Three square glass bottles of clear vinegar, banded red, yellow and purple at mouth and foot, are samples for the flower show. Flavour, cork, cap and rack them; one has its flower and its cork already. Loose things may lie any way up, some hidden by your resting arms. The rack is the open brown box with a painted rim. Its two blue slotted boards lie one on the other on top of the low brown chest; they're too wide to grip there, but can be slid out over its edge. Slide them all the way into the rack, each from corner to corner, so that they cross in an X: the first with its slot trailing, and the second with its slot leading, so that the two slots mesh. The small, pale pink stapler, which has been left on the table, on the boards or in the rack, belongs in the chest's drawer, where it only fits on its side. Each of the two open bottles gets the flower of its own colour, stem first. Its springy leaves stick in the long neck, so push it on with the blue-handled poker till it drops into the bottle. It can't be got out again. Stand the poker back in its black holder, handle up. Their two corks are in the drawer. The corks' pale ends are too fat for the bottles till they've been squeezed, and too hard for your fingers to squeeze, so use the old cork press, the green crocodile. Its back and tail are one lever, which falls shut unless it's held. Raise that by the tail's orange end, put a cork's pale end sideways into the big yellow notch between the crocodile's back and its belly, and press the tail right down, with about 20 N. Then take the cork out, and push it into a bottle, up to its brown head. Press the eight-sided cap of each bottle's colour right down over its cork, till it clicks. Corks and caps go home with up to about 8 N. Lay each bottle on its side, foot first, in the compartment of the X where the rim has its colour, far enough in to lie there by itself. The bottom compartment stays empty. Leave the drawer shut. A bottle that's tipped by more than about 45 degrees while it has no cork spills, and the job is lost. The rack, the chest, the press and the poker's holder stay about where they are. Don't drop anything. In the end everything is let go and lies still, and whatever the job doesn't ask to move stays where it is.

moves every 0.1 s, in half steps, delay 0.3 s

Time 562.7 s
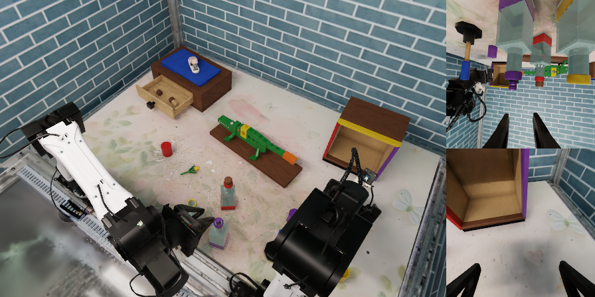C552 R589688349561545565572501431094 L486665325560552561424512564029

L407482608434414493500
L414498610437412494505
L422514604440412496505
L440526599443408496500
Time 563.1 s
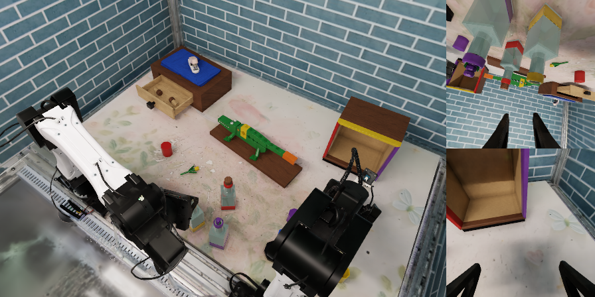C552 R589688349561545565572501431094 L477664336540567562409526531029

L452532595445408495500
L469538588445402492500
L483542583447400491500
L498546573451396490500
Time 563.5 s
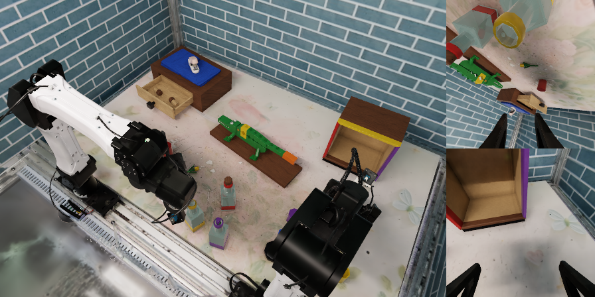C552 R589688349561545565572501431094 L469665356516582555407532479034

L510552566454392491500
L527560552458390496505
L546558544460386496505
L559552531464388498500
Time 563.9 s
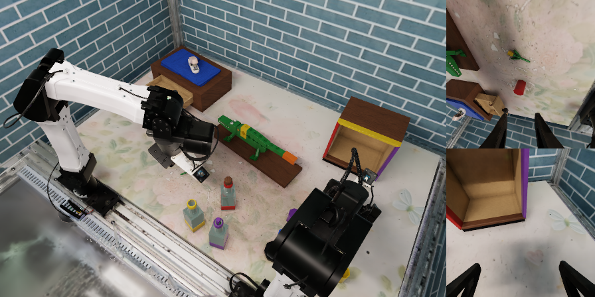C552 R589688349561545565572501431094 L466671374493592538435525428034

L562548522468388500500
L555538505472400503500
L544528493475412506500
L530514484478434503500
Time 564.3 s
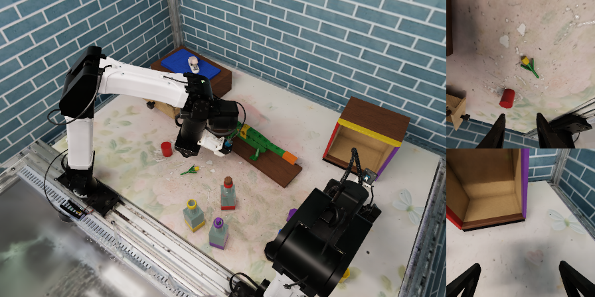C552 R589688349561545565572501431094 L474683386478596515485512402038

L522506482482450503500
L500508483486470505500
L487514485490486507500
L484512487490492507500
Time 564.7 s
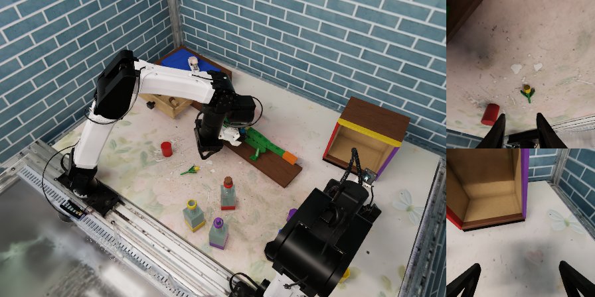C552 R589688349561545565572501431094 L483690388477597498525504403038

L483510490492496506500
L489504491491496504500
L490502493492496503500
L490500493492496503500
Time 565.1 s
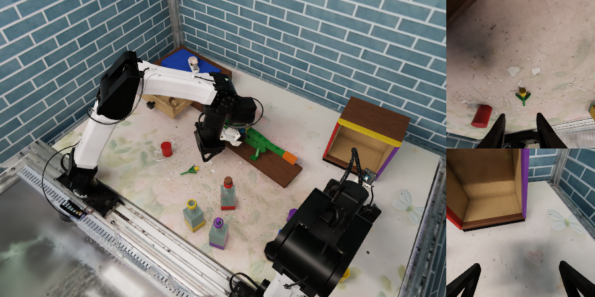C552 R589688349561545565572501431094 L483691387476597495531503405038

L490500493491496504500
L490500493493496505500
L489500495495496503500
L489500495
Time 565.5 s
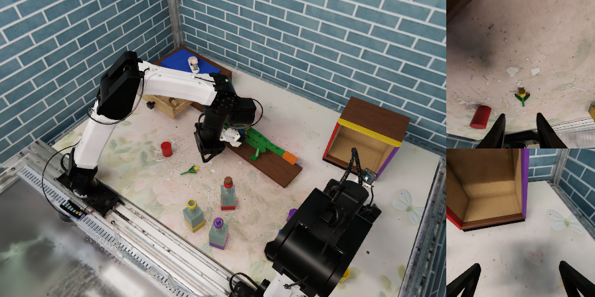C552 R589688349561545565572501431094 L483692387476597494532502405038

L490500497
L494498499
L497498500
hold
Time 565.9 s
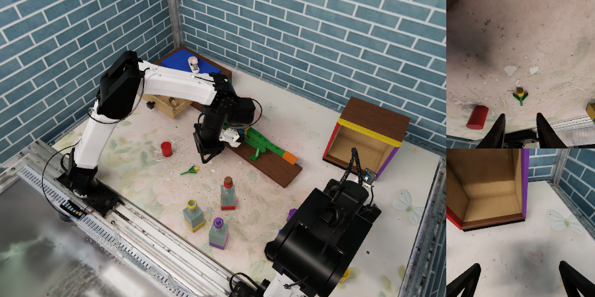C552 R589688349561545565572501431094 L483692386476597491533500406038

hold
hold
L504518502502498496500
L505536504503494493500
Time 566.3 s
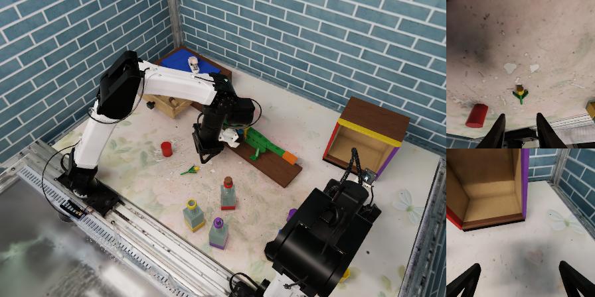C552 R589688349561545565572501431094 L482692386475596491534500406038

L498548501503494493500
L500548500501494492500
L506536501501496492500
L512524504503498490500
L515520504502500489500
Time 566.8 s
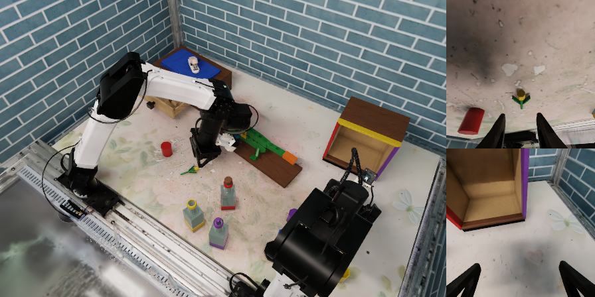C552 R589688349561545565572501431094 L478698386472595490536501407038

L513524501503500490500
L506524498501500494500
L503522498
L506516498
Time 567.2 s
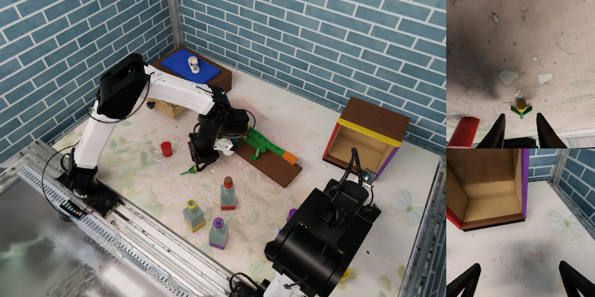C552 R589688349561545565572501431094 L478702385473596490537500407038

L507510500
L514504502501502494500
L514502502501502494500
L513502501501502494500
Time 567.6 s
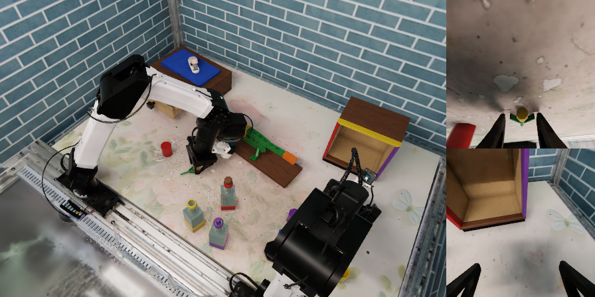C552 R589688349561545565572501431094 L476705385472596490537500407038

L513502501501502494500
L513502501
L510500500
L507500500
L506500501
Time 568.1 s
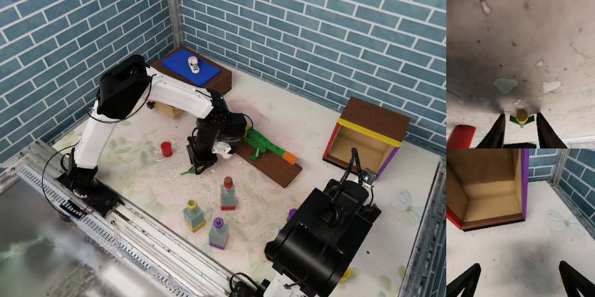C552 R589688349561545565572501431094 L477705385473596490537500407038

hold
hold
hold
L503498500500500500470
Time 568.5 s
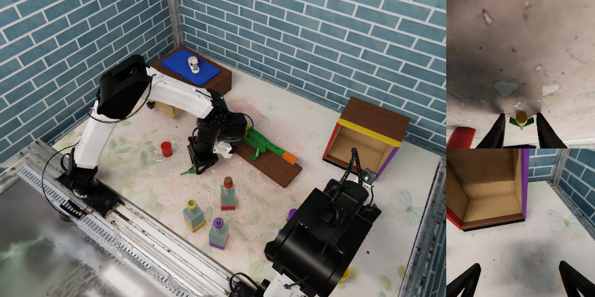C552 R589688349561545565572501431094 L477705385475596490537500407038

L503498500500500500470
L500500500500500500485
hold
L496502498
L496502498
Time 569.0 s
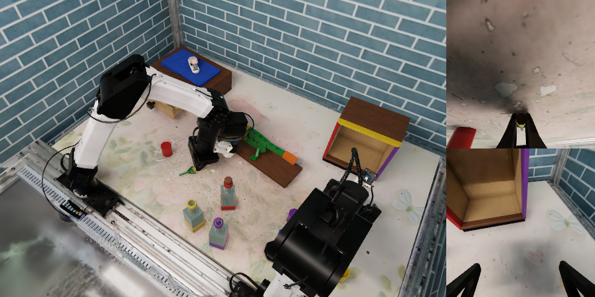C552 R589688349561545565572501431094 L478705385475596490537500407011

L490488497498500504500
L483472497497500507500
L488456494496502505500
L497444492494506499500
L498436487484518482500
L494428482473528465500
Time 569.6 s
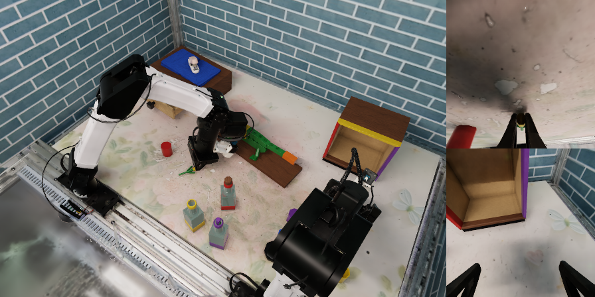C552 R589688349561545565572501431094 L477703385473596490537500407011

L473412463461542445500
L461402449451552427500
L456402431447562412500
L464406418448568402500
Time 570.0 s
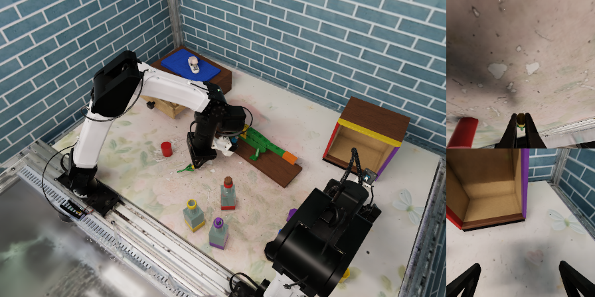C552 R589688349561545565572501431094 L477698383479596483529490405011

L477414409452572394500
L489416405456572389500
L506418402462570385500
L518416401465568382500
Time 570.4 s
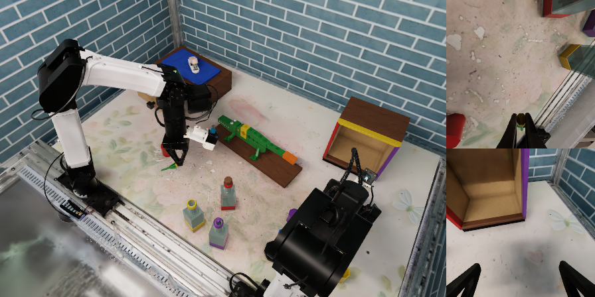C552 R589688349561545565572501431094 L466684374507592461496461408011

L532414401471564380500
L542410401474560381500
L546412399477556389500
L545412401479552397500
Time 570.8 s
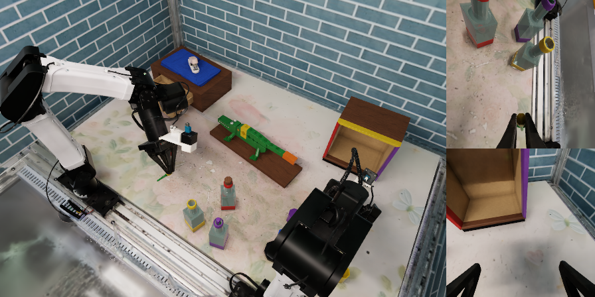C552 R589688349561545565572501431094 L463675361531572438449457425011

L537422417484540418500
L526432433486530436500
L512446452489520454500
L502458462490516468500
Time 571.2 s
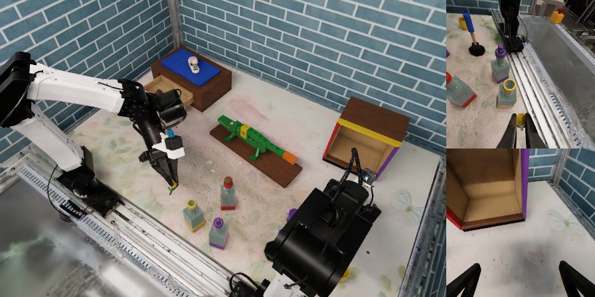C552 R589688349561545565572501431094 L469666345539547421416484449011

L498466477492510479500
L497472482493508483500
L496474488494506485500
L496474488494506485500
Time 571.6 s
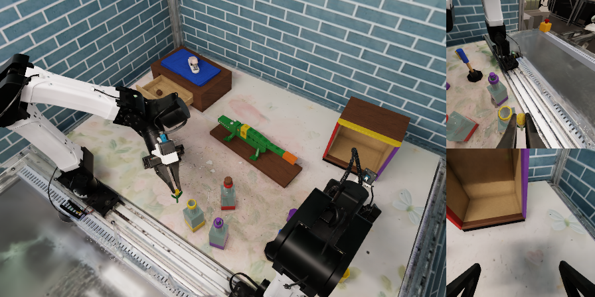C552 R589688349561545565572501431094 L470663340539540417411494456011

L495476489494506487500
L495476489494506487500
L496480491495504489500
L498486494497502492500
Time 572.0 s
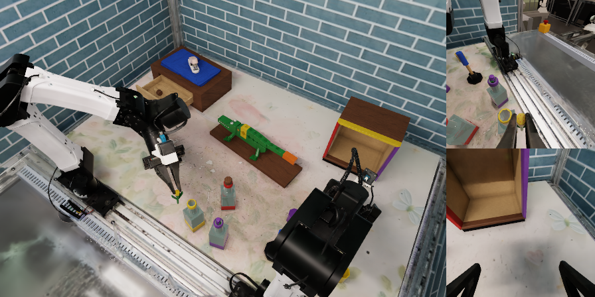C552 R589688349561545565572501431094 L470662339538539416410496457011

L500494497
hold
hold
hold
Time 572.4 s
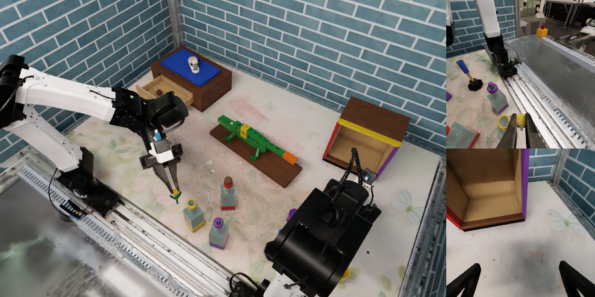C552 R589688349561545565572501431094 L470660338539535415409499458011

hold
L514502502
L527504503502498499500
L541504503
L552502505503498498500
L552498505
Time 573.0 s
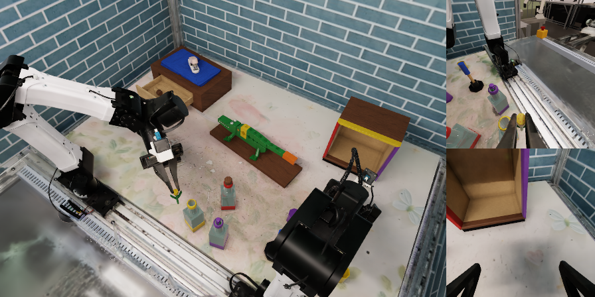C552 R589688349561545565572501431094 L471660338539535415409499458011

L548496505507498495500
L533496506507498495500
L525496507508498497500
L521496509508496497500
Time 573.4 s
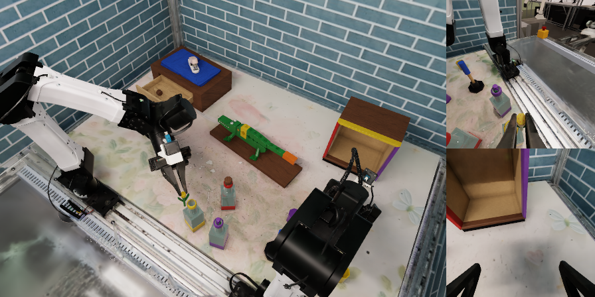C552 R589688349561545565572501431094 L475661337538534414409497459011

L519496509508496497500
L519500509506496498500
L517500507506496498500
L515500507506498498500
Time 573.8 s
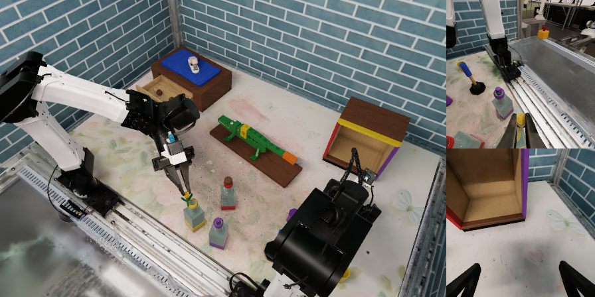C552 R589688349561545565572501431094 L477661337537534414409498459011

L509502506
L505502504
hold
hold
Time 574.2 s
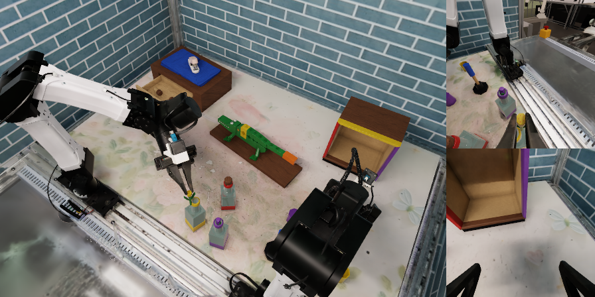C552 R589688349561545565572501431094 L478660338539535415409499459011

hold
hold
hold
L503508500500500497500
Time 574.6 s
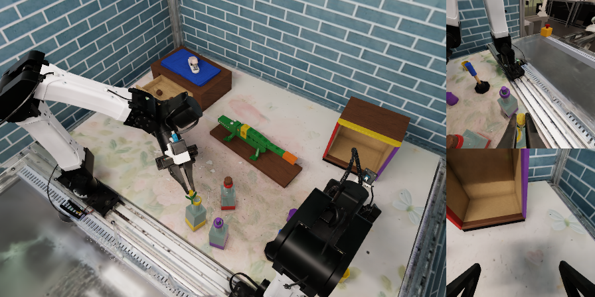C552 R589688349561545565572501431094 L479661338539536415409500458011

L508518501500500493500
L508532501500500493500
L506542501501500494500
L497550500
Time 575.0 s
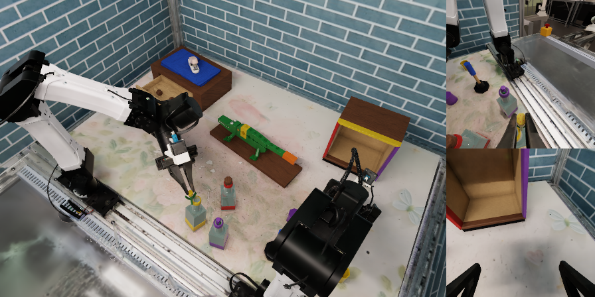C552 R589688349561545565572501431094 L479661338539536415409500459011

L497550500
L494550499500500500500
L492550499498500504500
L492538499
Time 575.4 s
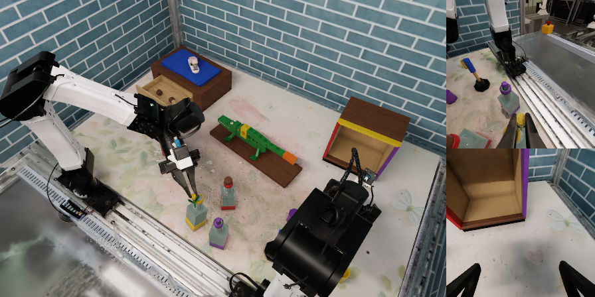C552 R589688349561545565572501431094 L480666338539536415409501459011

L490534500
L490534503502496506500
L490534503503494508500
L490534503504494509500
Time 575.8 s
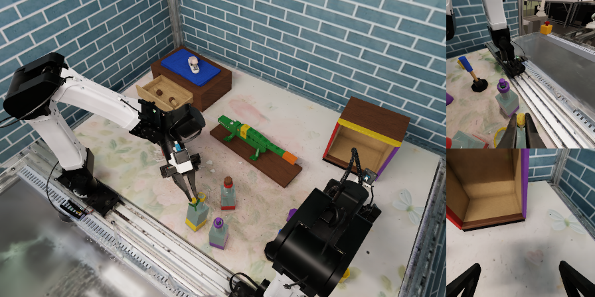C552 R589688349561545565572501431094 L480669337538533414408502460011

L491534504504494509500
L491532504505494511500
L493532505505494511500
L496530508506492513500
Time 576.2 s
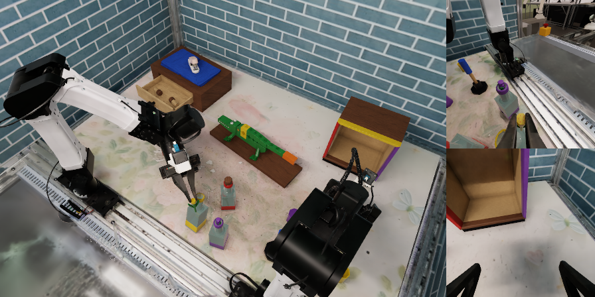C552 R589688349561545565572501431094 L479669337538531413408503461011

L497530510508492511500
L497530510508492511500
L497528510508492511500
L497528510508492511500
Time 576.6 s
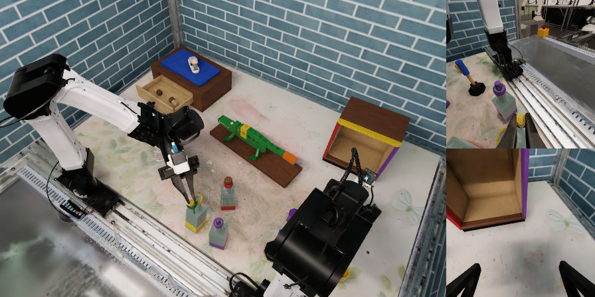C552 R589688349561545565572501431094 L479669336537530412408503462011

L497528510508492511500
L497528510508492511500
L499528508508492511500
L499528508508492511500
L497528510508492511500
L497528510510492510500
L499528508510492510500
L500528510510492510500
L498528511510492510500
L498528511509492509500
L500528510509492509500
L499522508508492511500
L498516504509490513500
L497510500509490513500
L496504498508490511500
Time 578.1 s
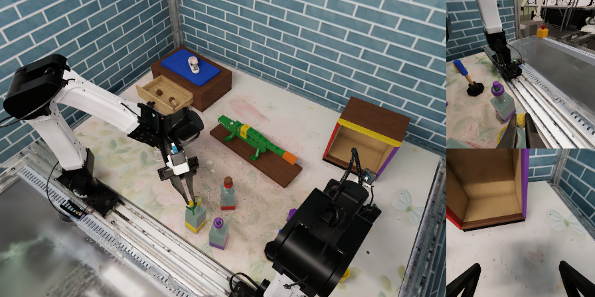C552 R589688349561545565572501431094 L478670336536530412407502462011

L495496496507492507500
L494490495506494505500
L493488493504496502500
L491486494
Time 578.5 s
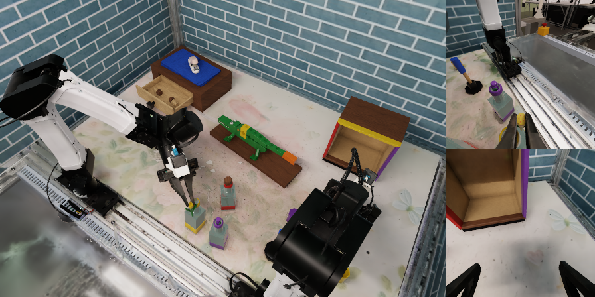C552 R589688349561545565572501431094 L478670335537533413408500461011

L490484493
L489484491
L489482491
L487480489
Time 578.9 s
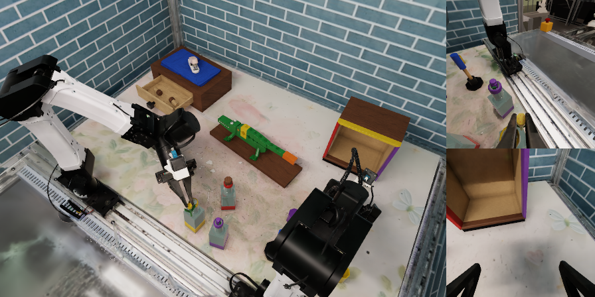C552 R589688349561545565572501431094 L478670334539537416409500458011

L487478489
L486476488
L487472492494502499500
L488466494493504497500
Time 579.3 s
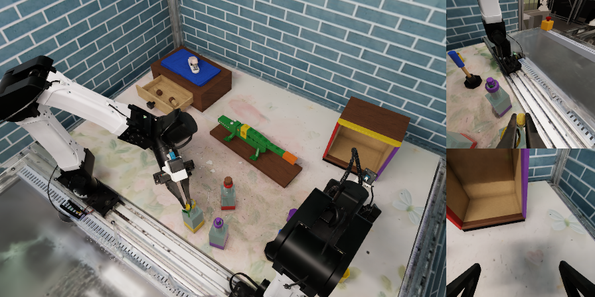C552 R589688349561545565572501431094 L476671334539539417410499457011

L488462494493504500500
L487456495492506499500
L488444494492506499500
L491426494491508494500
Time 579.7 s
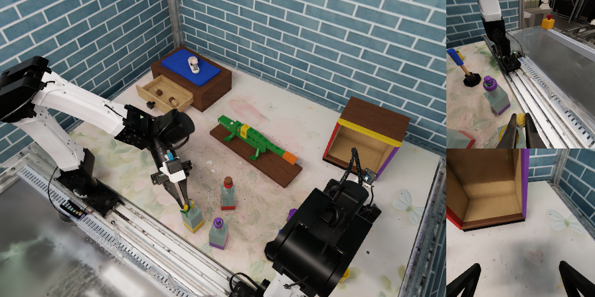C552 R589688349561545565572501431094 L475671333540540417410498456011

L503406498493508483500
L512396499493508476500
L509410496493508476500
L504428492491508480500
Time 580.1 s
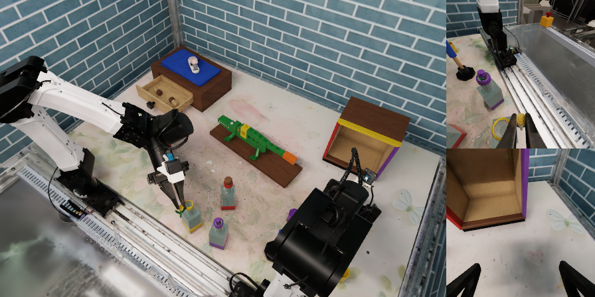C552 R589688349561545565572501431094 L473670334537543418411491455011

L501440492492508481500
L501442492492508481500
L501442492491508480500
L503440490491510480500
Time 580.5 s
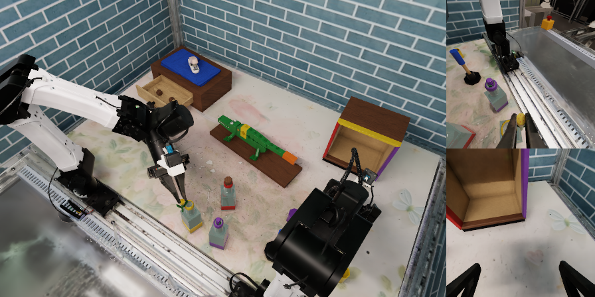C552 R589688349561545565572501431094 L474666334539543418411494455011

L503444490490510483500
L501456492491510487500
L496476491491508494500
L493490493493506497500
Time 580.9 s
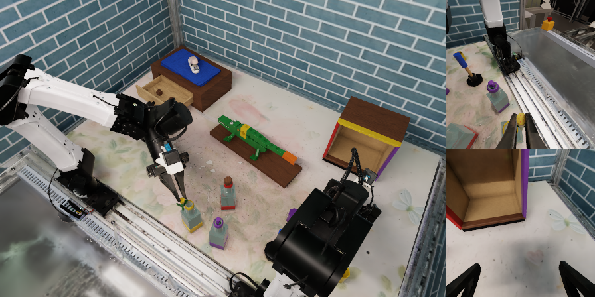C552 R589688349561545565572501431094 L474662334540541418411497455011

L494496495
hold
hold
hold
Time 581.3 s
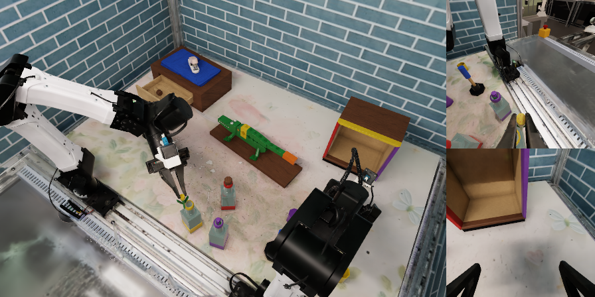C552 R589688349561545565572501431094 L474658333539536415409500458011

L501504502
L501504502
L501504502
L501504502
L500504500
L500504500
L501504502
L501504509
L504504517499502498500
L512504524497500500500
L519502526
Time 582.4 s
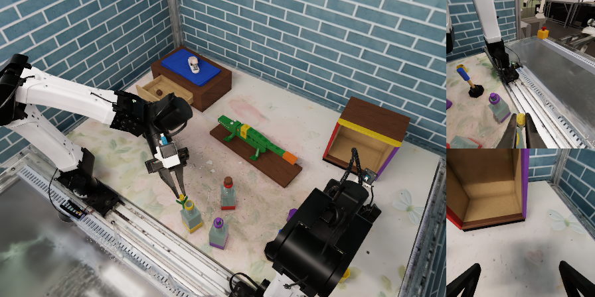C552 R589688349561545565572501431094 L474658333539536415409500459011

L516496516
L509492506
L500494497
L500496497
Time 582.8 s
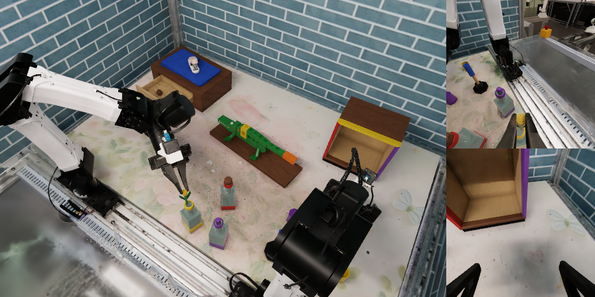C552 R589688349561545565572501431094 L476659338540536416410500457011

L500496497
L502496499
hold
hold
